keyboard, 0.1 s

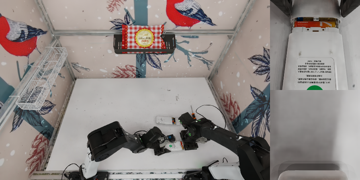R 298 859 301, -1 100 0, 9 0 -100, 54. L 195 868 292, 79 60 7, 9 -1 -100, 54. Camera 885, 0 77 64, 100 0 0

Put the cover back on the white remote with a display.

R> x5 L> x12
